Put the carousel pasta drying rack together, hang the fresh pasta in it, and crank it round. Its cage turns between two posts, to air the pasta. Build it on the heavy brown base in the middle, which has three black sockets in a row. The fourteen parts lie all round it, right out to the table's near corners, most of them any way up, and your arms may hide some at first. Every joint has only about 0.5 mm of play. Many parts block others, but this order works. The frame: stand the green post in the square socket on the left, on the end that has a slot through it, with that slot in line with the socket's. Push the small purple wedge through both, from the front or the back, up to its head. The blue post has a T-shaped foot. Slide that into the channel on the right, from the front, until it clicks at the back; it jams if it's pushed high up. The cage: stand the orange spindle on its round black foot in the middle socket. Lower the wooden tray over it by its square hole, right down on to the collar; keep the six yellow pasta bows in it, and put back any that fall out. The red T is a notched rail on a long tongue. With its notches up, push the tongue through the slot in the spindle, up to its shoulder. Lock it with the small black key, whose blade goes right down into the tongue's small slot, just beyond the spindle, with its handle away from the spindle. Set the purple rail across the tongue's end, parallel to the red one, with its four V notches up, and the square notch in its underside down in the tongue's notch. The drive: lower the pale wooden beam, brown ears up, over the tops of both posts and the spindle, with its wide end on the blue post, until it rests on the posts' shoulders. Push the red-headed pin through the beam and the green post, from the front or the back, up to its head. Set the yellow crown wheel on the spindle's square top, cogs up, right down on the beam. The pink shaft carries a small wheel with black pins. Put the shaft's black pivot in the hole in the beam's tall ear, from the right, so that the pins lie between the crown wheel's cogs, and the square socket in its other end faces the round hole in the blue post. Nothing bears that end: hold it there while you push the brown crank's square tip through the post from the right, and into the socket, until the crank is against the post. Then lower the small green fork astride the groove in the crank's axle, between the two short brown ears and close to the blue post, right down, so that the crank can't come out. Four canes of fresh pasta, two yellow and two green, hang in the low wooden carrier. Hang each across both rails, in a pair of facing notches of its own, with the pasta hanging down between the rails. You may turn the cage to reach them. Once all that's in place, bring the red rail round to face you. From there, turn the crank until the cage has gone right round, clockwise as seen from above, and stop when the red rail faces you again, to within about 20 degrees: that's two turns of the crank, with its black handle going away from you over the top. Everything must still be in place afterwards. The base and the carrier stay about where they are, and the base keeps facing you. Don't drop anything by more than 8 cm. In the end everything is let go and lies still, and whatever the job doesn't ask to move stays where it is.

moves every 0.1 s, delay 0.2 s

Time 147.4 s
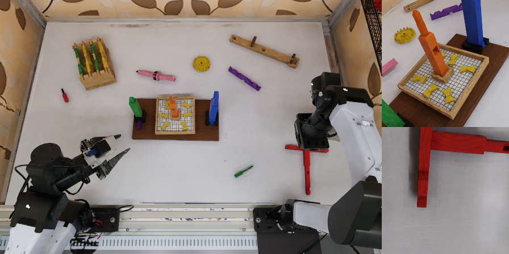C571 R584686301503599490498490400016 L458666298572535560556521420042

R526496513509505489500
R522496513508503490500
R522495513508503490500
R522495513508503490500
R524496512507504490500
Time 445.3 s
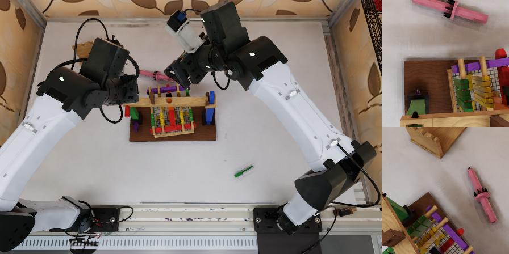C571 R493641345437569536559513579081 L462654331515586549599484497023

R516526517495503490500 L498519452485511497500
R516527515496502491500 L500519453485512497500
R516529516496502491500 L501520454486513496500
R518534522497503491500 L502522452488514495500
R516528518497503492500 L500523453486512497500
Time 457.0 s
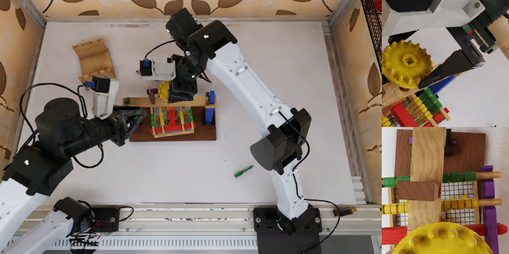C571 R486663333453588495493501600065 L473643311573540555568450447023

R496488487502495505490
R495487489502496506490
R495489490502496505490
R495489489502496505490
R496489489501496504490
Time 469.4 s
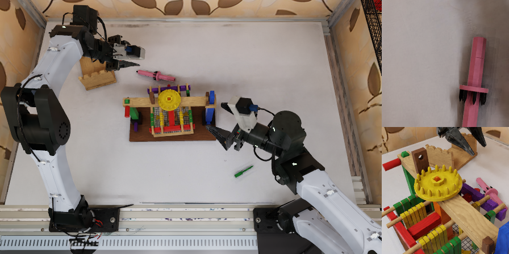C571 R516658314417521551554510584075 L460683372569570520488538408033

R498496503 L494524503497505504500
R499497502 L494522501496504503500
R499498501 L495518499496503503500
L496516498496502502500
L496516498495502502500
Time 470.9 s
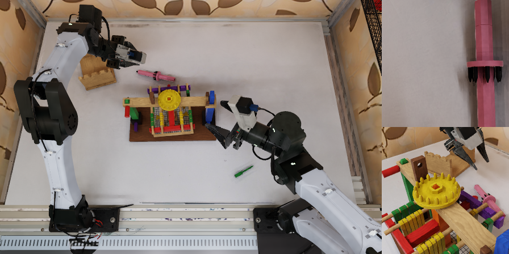C571 R516657314417519552554509584075 L458691377566573518476542413033

L500503497
hold
hold
hold
hold
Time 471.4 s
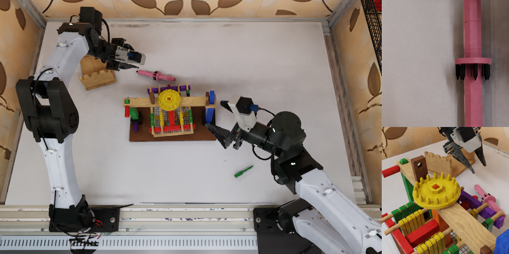C571 R516657314417519552554509584075 L457693376565574514476538411033

hold
L503509496
L506519491
L510528489
L512522493
L513507502506500499500
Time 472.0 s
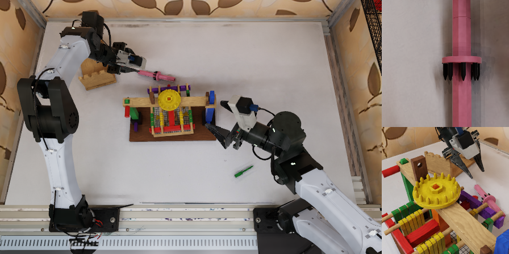C571 R516657314417519552554509584075 L457701372565575510476533409033

L515501507507500499500
L515499508506499499500
L513501506504499499500
L512503503
L511505502
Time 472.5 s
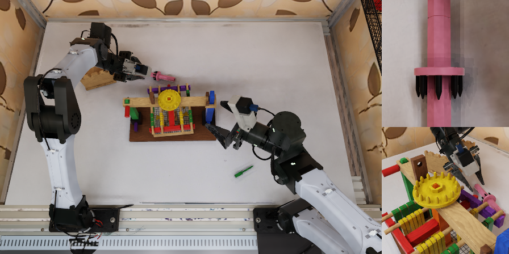C571 R516657314417519552554509584075 L461705373566574513476537410033

L510508501
L508508500
L508511499
L508513498
L507512498
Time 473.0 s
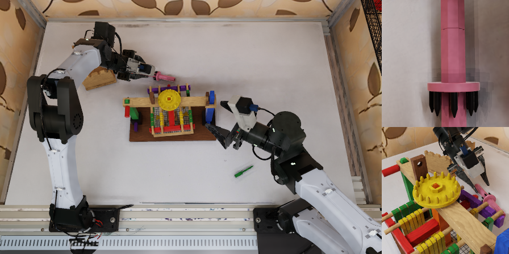C571 R516657314417519552554509584075 L464705374566573515476540411033

L506510498
L504508498
L503508498
L503507498
L503507498
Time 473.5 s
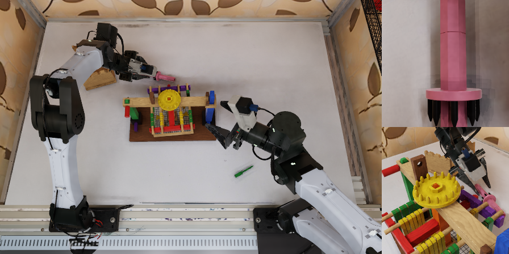C571 R516657314417519552554509584075 L465706374567573515476539411033

L503507497
L502505498
L500503499
hold
hold
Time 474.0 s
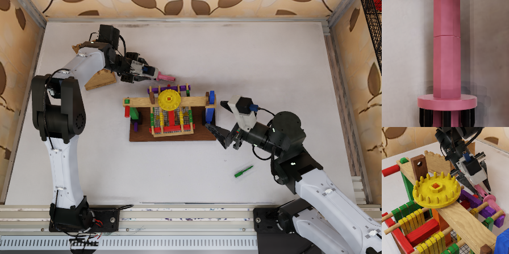C571 R516657314417519552554509584075 L466708374566574514476538411033

hold
hold
L499499500500500500467
L499499500500500500466
L500499500500500500485
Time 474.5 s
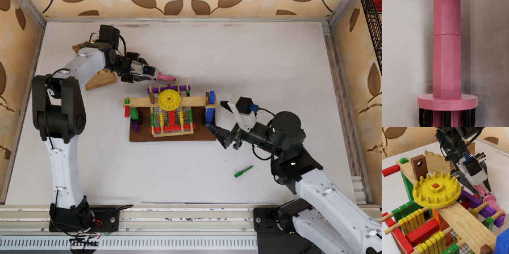C571 R516657314417519552554509584075 L466708374566574514476538411015

L500499500500500500485
L500499500500500500485
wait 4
L500490500
L500482500
L503465496500499501490
L506449492500498501490
L512430485500497501490
L517413480502496501490
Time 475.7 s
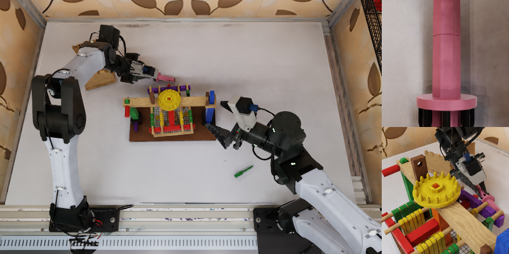C571 R516657314417519552554509584075 L465708372564576512477534409015

L515426485503497500490
L515431480501495501490
L514439475497494502490
L516436467495492503490
L521426462497492503490
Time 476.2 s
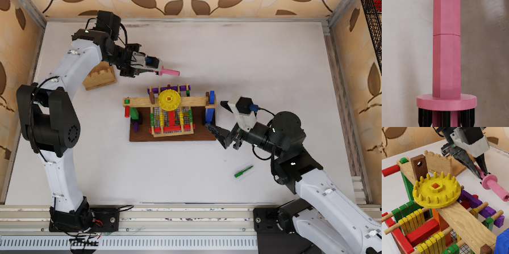C571 R516657314417519552554509584075 L471686365562577513480532407015

L515437473500493501490
L515438472500492501490
L515443468498491502490
L520446458496489504490
L525443451496489504490
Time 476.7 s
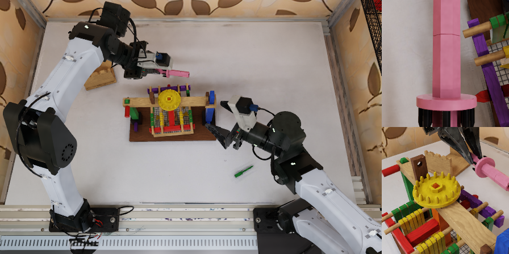C571 R516657314417519552554509584075 L479669353558581512486524404015

L524449452497489503490
L516460462498488502490
L509471472498489502490
L506481479499490502490
L504487483499492501490
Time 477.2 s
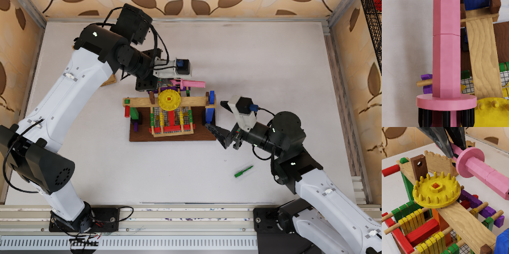C571 R516657314417519552554509584075 L490656335552585510492516402016

L504488485501493500490
L503486489502495499490
L502486494504497498490
L501487498505498498490
L501490498506498497490
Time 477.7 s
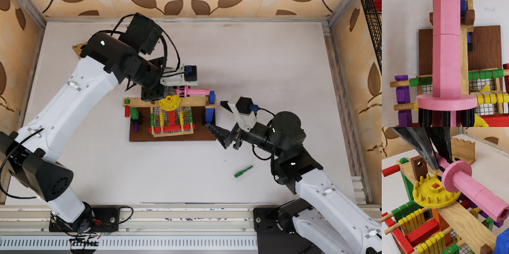C571 R516657314417519552554509584075 L491657330548587509499510401016

L502489499506499497490
L503488501507500496490
L504486503508500496490
L504486503508500496490
L503484502508500496490
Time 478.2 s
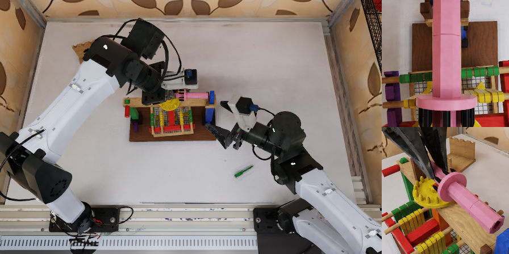C571 R516657314417519552554509584075 L491661329546588508500509400016

L503483502507500496490
L502483502507500496490
L502483502506500496490
L502483502506500496490
L502484502506500497490
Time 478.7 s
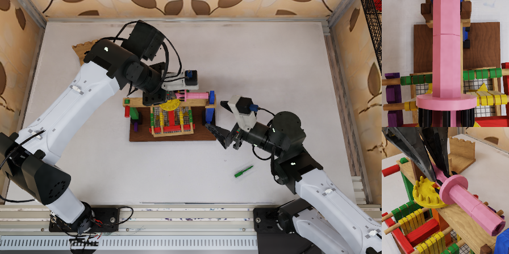C571 R516657314417519552554509584075 L491661329547588509500510401016

L502488502504500497490
L502494501
L502499501
hold
hold
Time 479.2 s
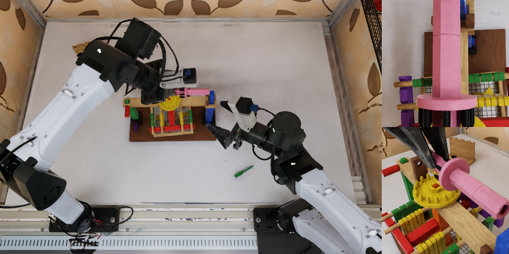C571 R516657314417519552554509584075 L491656330549586514501515401016

hold
L501504501
L500506501
L501511501
L500515500
L500512499
L501509500
L501507501
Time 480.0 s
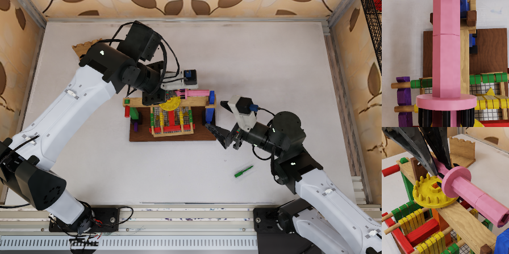C571 R516657314417519552554509584075 L491660330549586513501514401016

L501508500
L500508499
L500507499
L500504499
hold
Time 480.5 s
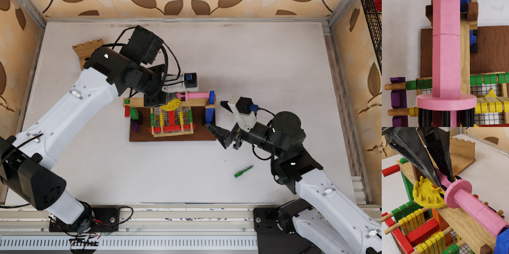C571 R516657314417519552554509584075 L492663330549586513501514401016

hold
L500499498
L500499498
L499499498
hold
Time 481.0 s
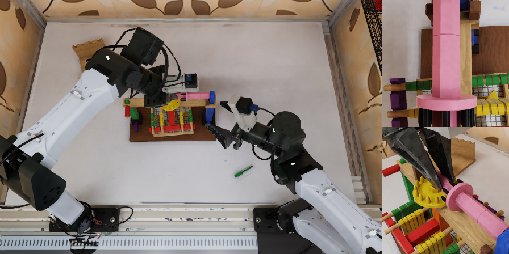C571 R516657314417519552554509584075 L492664330549586514501515401016

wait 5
L499501501
L498501501
L498501501
hold
hold
L499501500
L498501500
hold
L498500500
L497500501
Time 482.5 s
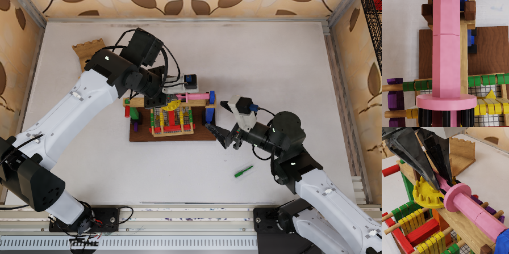C571 R516657314417519552554509584075 L492664329550586513501515401016

L497499500500499501490
L496499500
L494500500
L492500500
L491501500
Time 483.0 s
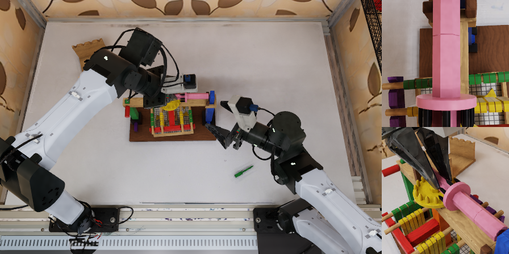C571 R516657314417519552554509584075 L491664330550586513501515401016

L492502499
L493503499
L494503499
L495503500
L497503499
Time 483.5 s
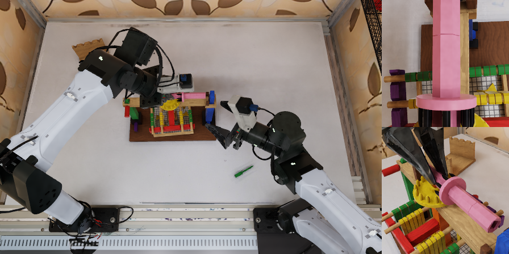C571 R516657314417519552554509584075 L489663330550585514502515401016

L497503499
L497503499
L497503499
L497503499
L497503499
L498503499
L498503499
L498503499
L498503499
L499503500
L499503500
L499502500
L499502500
L499502500
L499502500
L499502500
L499502500
L499502500
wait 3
R509501507498506499465
R518501514496511497465
R531502520494518495481
R540499523493523495500
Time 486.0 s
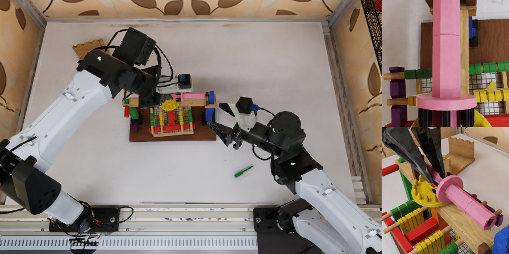C571 R517659315418521554556509582041 L488663330550586514501515401016

R545495521493525495500
R548496518492526495500
R536498512493519496500
R537500507492519496500
R541501504491519496500
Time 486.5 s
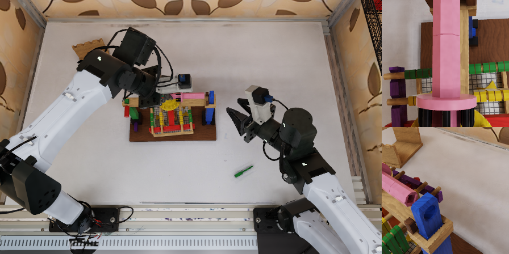C571 R532659323439531573578510562040 L488663330550586514501515401016

R537498503493517497500
R539496500494518498500
R541499497492519498500
R536498496493516498500
R540497494493518498500
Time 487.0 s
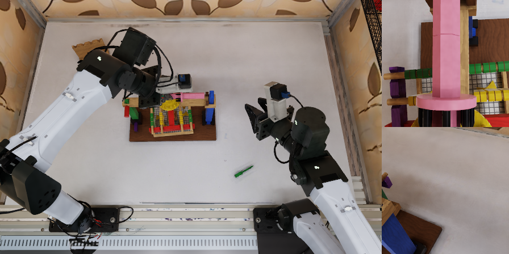C571 R546661323456541580590511543040 L488663330550586514501515401016

R541498490492518499500
R538499489493517499500
R539499486493518499500
R539500483492518499500
R536499484493516500500
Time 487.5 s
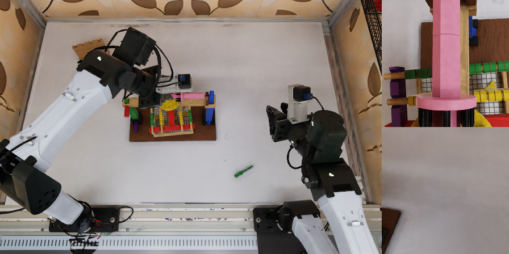C571 R561662321477549584597511521040 L488663330550586514501515401016

R538499481493517500500
R538500478492518500500
R534500478493516500500
R533499475493516501500
R533501472492517501500
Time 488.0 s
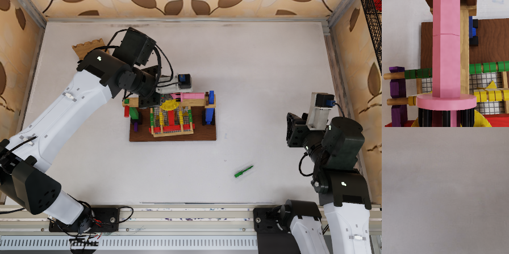C571 R576663315496557582599511497040 L488663330550586514501515401016

R529500474493515501500
R528501471492515501500
R529502469492516501500
R526501471493514501500
R523502469493514501500
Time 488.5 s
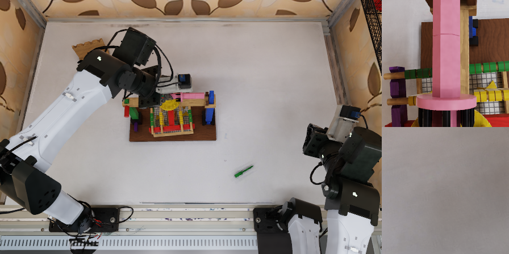C571 R590664305515564576595511472040 L488663330550586514501515401016

R522503467492514502500
R517501470494512502500
R516501468494512503500
R515502466493513503500
R512501471494511503500
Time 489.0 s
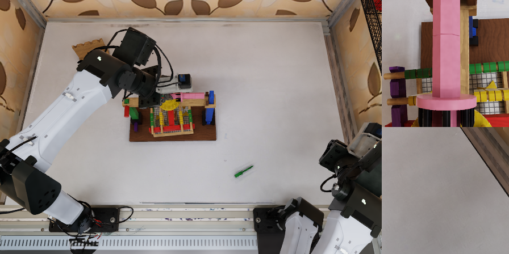C571 R601667293530571563586509449040 L488663330550586514501515401016

R510501470494511503500
R511503467494513504500
R508502473495511503500
R507504471495512504500
R505506469494513505500
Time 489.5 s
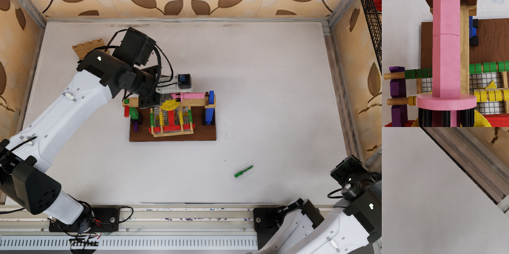C571 R610669279542577548569507428040 L488663330550586514501515401016

R505503474495511504500
R502504474495512505500
R502505472495514506500
R503508465494520507500
R501508466494519507500
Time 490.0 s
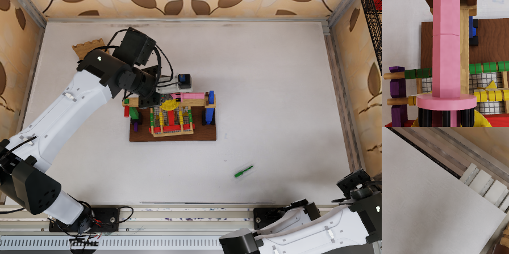C571 R613673268545582534554505416040 L488663330550586514501515401016

R498506475495514505500
R495506479496513505500
R494507482496512505500
R493508483497512506500
R493508485498512506500
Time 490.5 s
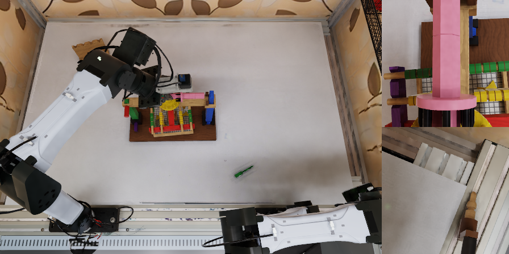C571 R614675258546586519536502407040 L488663330550586514501515401016

R493508488498510506500
R493509490498509506500
R492509490499509506500
R492510489499510506500
R492509490499509506500
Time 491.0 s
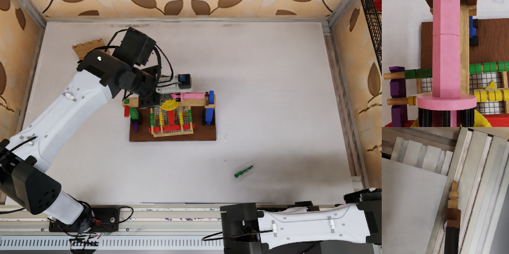C571 R614676254546588512525500403040 L488663330550586514501515401016

R492508493499507505500
R493506495500505504500
R493505497500503504500
R493505498500502503500
R493505498500502503500
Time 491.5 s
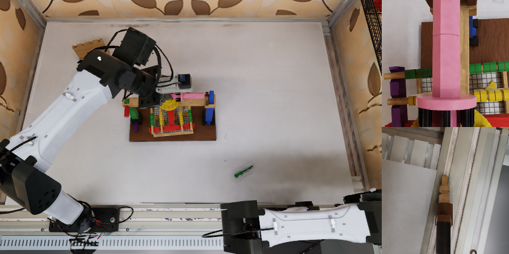C571 R614678252545589508519500402040 L488663330550586514501515401016

R493505498500502503500
R495503499500502503500
R496501499
hold
hold
